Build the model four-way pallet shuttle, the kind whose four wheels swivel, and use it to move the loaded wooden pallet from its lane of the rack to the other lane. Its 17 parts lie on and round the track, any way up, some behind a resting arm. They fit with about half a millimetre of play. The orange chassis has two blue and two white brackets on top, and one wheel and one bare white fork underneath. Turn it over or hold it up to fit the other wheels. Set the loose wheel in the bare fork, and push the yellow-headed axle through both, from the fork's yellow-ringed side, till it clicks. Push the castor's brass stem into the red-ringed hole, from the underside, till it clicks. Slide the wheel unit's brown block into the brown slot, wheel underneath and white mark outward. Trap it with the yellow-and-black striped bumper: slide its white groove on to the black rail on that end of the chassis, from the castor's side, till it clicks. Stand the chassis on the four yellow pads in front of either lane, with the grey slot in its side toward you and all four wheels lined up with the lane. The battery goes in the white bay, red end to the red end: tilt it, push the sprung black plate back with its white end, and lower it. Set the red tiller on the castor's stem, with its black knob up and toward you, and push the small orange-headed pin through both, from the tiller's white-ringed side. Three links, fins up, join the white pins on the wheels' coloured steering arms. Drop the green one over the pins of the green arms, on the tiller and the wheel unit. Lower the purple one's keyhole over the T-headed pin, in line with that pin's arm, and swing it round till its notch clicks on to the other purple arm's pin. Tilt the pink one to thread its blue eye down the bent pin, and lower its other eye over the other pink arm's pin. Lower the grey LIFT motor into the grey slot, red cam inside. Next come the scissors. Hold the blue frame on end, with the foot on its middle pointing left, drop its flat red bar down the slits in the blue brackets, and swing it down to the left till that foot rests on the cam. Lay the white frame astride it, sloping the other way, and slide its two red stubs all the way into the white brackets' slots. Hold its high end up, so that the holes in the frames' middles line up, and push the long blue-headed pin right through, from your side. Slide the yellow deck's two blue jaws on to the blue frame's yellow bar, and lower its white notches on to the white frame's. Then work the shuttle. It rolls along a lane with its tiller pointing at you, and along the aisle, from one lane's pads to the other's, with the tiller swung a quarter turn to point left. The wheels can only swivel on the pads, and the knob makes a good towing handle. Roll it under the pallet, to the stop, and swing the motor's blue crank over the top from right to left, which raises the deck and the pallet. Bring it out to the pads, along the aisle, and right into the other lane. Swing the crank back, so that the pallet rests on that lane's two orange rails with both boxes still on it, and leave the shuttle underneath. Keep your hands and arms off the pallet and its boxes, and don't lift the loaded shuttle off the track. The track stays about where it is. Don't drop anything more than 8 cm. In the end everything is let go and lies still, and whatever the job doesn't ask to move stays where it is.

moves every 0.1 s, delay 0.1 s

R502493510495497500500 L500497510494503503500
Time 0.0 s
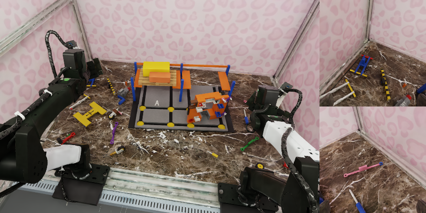C547 R612643383560543568571513430098 L424621420479536591595487527097

R503485520490493500500 L501494520488505505500
R504476532486489500500 L502490529484509507500
R504470537484486500500 L501487531483511508500
R501481527487488500500 L501492519487510507500
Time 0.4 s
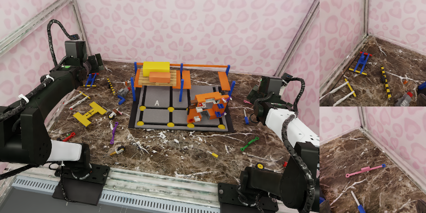C547 R613638390555549567574507434098 L424620428482546587597492524097

R501488525484486501500 L502497518485511506500
R501491525481484502500 L502501520482513506500
R505485532480482504500 L499501527480514506500
R504483534481479505500 L499504527479516505500
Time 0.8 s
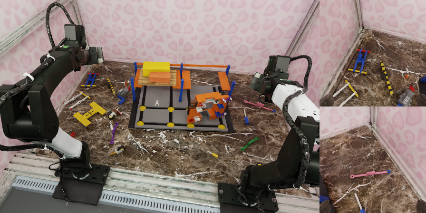C547 R615632400546560565582498443098 L424619436488559580599500515097

R503488528481478506500 L499510523478517503500
R501495522481478507500 L499512518479517502500
R498501513484482507500 L500512510483514501500
R497503509486483507500 L500512505485513500500
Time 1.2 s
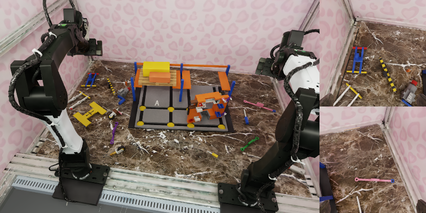C547 R620625412532571562591495459098 L423621447497573568600503501097

R496503506488485507500 L500510503487512499500
R498500507491486507500 L498508505489510499500
R498500506492488506500 L498508504490509499500
R497502503494491505500 L500506501492507499500
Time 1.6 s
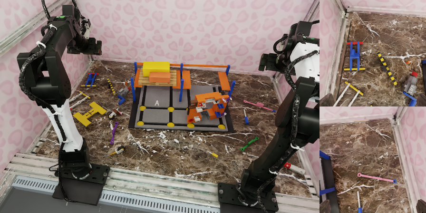C547 R621624415521579558596496471098 L422625450503581559600502492097

R497502502494491505500 L500504500493506499500
R498502503495491506500 L498504501494506499500
R501500505495491506500 L497504502494506499500
R501500505495491507500 L496506503494506499500
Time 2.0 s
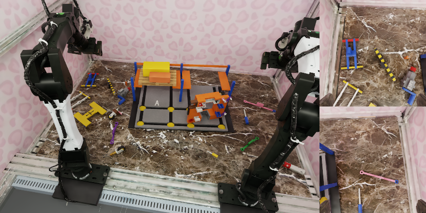C547 R622624417513582556598499479098 L422626451508584553599499487097

R498502502496492506500 L497506501495505499500
R495503499497494505500 L499503499496504499500
R494504496497496503500 L499500498498503499500
R495502498498497502500 L499498499
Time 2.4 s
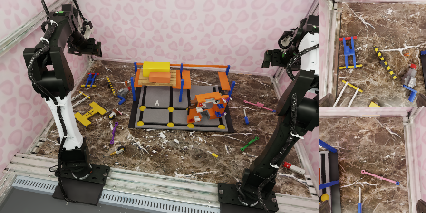C547 R623624418507584554599502484098 L422628452510587549599497484097

R496501499 L499498499
R497500500 L498498499
R498500501 L498498500
L499499500
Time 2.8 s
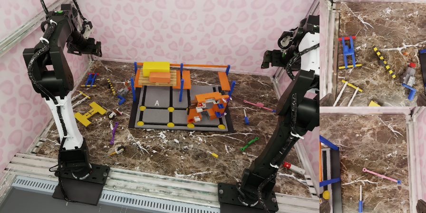C547 R622624418506584553599502486098 L422628451511587549598497483097

hold
L501502500
hold
hold
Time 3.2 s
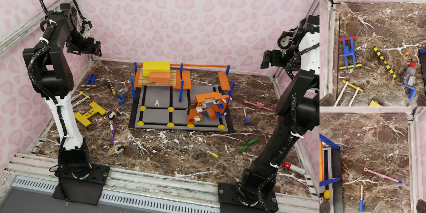C547 R621624418505585553599503486098 L422628451512587549598497482097

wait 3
R500495487499501499500 L496495489499499502500
R500491475498502498500 L492490477498498503500
R499487461497503497500 L489486464498498504500
R497482450496503496500 L486480454498497505500
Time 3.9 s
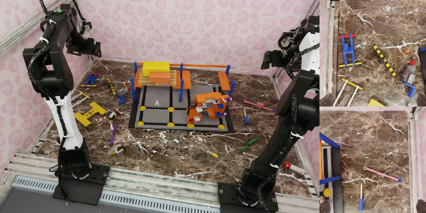C547 R622624416505585552599503486098 L421628449512588547598496482097

R497480447496503495500 L486477450498497506500
R496483447495503495500 L488478450498497506500
R495490446494503496500 L489485449497497506500
R494495446492503496500 L489490447495497506500
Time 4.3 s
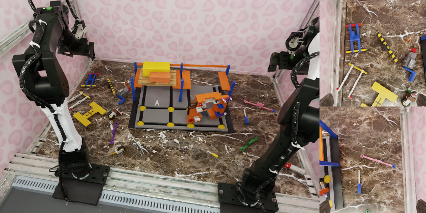C547 R621617402509586551599500483098 L418621437507588547599500485097

R495498459493503497500 L491494461496498505500
R494499459494503496500 L492494461496498506500
R493501455493503496500 L493497457495498506500
R492501447492503496500 L492497449495497506500
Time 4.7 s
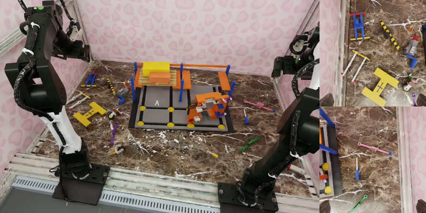C547 R619615391512588547598497481098 L416618425503590544599503486097

R495498459494503497500 L492496459496498505500
R493500459494502497500 L493496459497498505500
R492505460493502497500 L494500461496498505500
R491507457492503498500 L495503458494498505500
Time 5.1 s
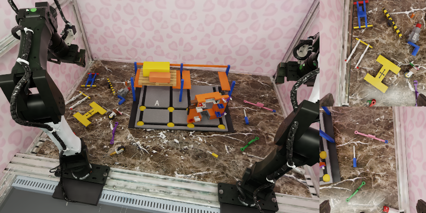C547 R617613379515589544598493480098 L414616414499590543599507488097

R493504465494502497500 L496500466496498504500
R494504470495502497500 L496501470496498504500
R495507473494502498500 L496504473496498503500
R496508475494502499500 L496505475496498503500
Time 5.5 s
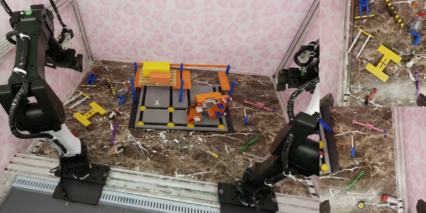C547 R615613371517590541597491479098 L414615406496591541599509489097

R497507477495502499500 L497504477497498503500
R497507480496502499500 L497503481497499503500
R496507482496502499500 L497504483497499503500
R496506483496501498500 L497504484497498503500
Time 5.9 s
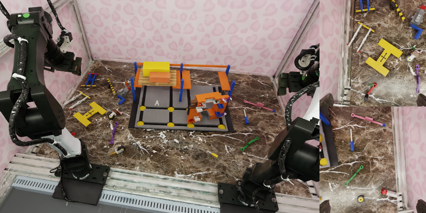C547 R614613366518590539597490478098 L414615401495592539599510489097

R497506482496501498500 L497505483497498503500
R497507482495502498500 L498504482497498503500
R497507484496502499500 L498503485498498502500
R498507487496502499500 L497504488498498502500
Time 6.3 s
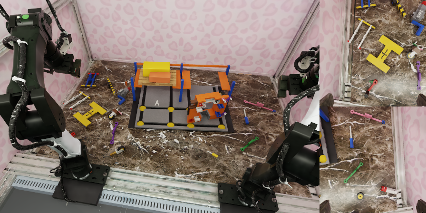C547 R613613364519590538597489478098 L414615398494592538599511489097

R499507490496501500500 L497504490
R500506491497501499500 L497505491498499502500
R500506492497501499500 L497504492
R500506492497501499500 L497504492
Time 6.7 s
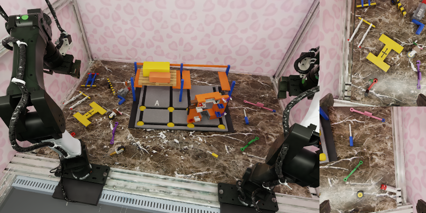C547 R613614363519591537597489478098 L414615397493592538599512489097

R500504494 L498502494
R500502496 L499501496
R500501497 L499501498
hold
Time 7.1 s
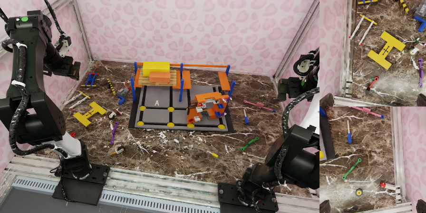C547 R613615361520591535597487477098 L413616396492592537599513490097

hold
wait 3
R486500505501498503500 L515500501500502497500
R473501510503495505500 L529501501501505495500
R461501512504493507500 L542501498501507492500
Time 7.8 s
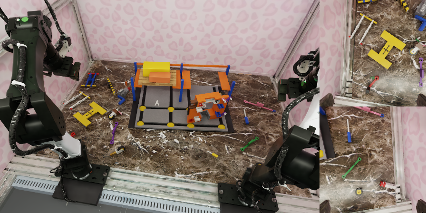C547 R612615361520592535597488478098 L414616396492593537599513489097

R455500511505494509500 L548501495501506490500
R454499510505495511500 L547499494501504489500
R453500507504496512500 L547500491499504488500
R453501505502496513500 L546501488498503487500
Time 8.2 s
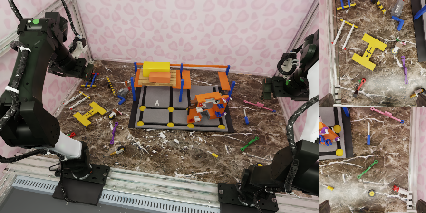C547 R598615364510591540599494488098 L428616394502593538597507478097

R452502503502495514500 L547501485497503487500
R465501502501498511500 L534501489498501489500
R465501498501498511500 L533500486497502489500
R464500496500497511500 L532501484496502489500
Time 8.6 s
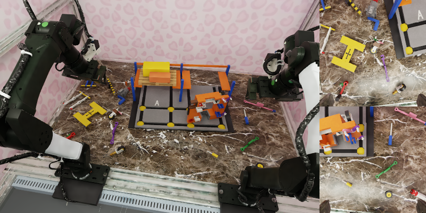C547 R586616365499591541600503495098 L441617390513592536596498471097

R462500495500496511500 L534500482496503490500
R471500496500498510500 L527500485496502491500
R476500496499499509500 L521500487496501492500
R479500496499499508500 L519500489496500493500
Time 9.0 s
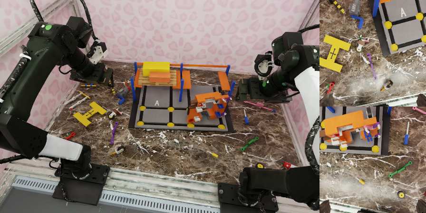C547 R576616363490591541599510501098 L449617386521592533594491467097

R479500496499498507500 L519501488496501494500
R481500496499498507500 L517500489497501495500
R485500497499499506500 L513500491497500495500
R486500497499499505500 L511500492497500496500
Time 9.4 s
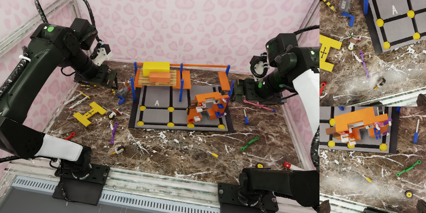C547 R571616362486590540599514503098 L454617383525592531593487465097

R486500497499499505500 L510500492497500496500
R486500497499499505500 L511500492497501496500
R487500497499499505500 L511500491497501496500
R489500498499499505500 L510500493497501496500
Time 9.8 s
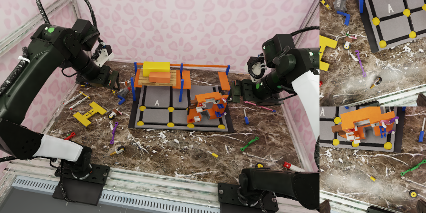C547 R569616361483590540599517504098 L455617381527592529592485465097

R491500499499500504500 L508500494498500497500
R493499499499500504500 L506500496498500497500
R494499500499500503500 L505500497498500497500
R494499500 L504500498
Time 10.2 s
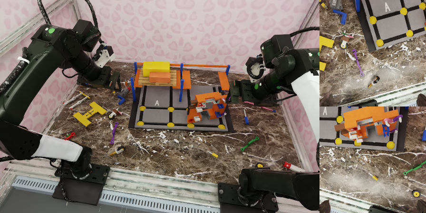C547 R568616360482590539598518504098 L457617380528592528592483464097

R495499500 L504500498
R495499501 L504500498
R497499501 L503500499
R498499501
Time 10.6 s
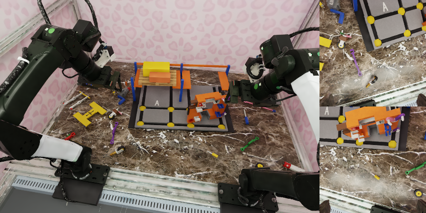C547 R567616360480590539598520504098 L457617380530591527591481464097

hold
hold
hold
hold
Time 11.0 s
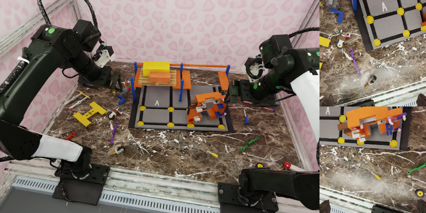C547 R566616360480590538598520504098 L458617380530591527591480465097

hold
R503503501500504500460 L500508510501501502460
R506507502498508501460 L500516519501503503460
R508510503497511501475 L500525528502505504476
R510513503496512501494 L500528536504508505500
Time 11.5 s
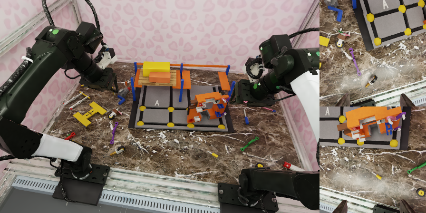C547 R566616360480590538598522501059 L458620381529593524591481464057

R510513504496511500500 L501524534506509504500
R512515505496514500500 L500524535508510503500
R514518505496516500500 L499526535508511503500
R516520505495518499500 L497528534508511504500
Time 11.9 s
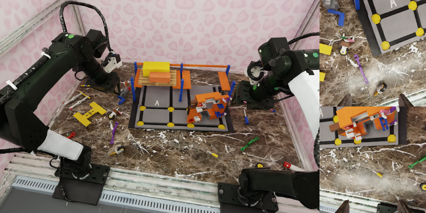C547 R567620360481592535597524490055 L457631389525594522590485459055

R517520506496519499500 L497530533507511504500
R517519506496520499500 L495531532508512504500
R517519506496520499500 L493530531508511504500
R518519505496520499500 L492532529508512504500
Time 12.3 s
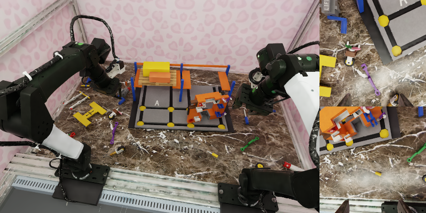C547 R570625360485594532593524473055 L456642396523595521587490451055

R518520504496521498500 L491533528507512504500
R518520503496520498500 L490533526507512504500
R519522502496522498500 L489534523507512504500
R521524501495524498500 L488535521507512504500
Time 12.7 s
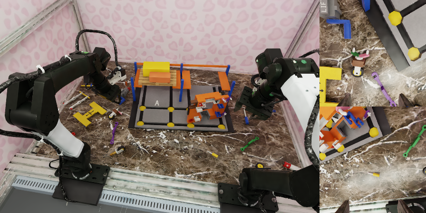C547 R574630360490595529587522455055 L453655401521596520582494443055

R518520501496520498500 L491525518507510503500
R519521500496521498500 L491521516506509503500
R520523499496524497500 L492519514507509502500
R523527496495527497500 L491519511505508502500
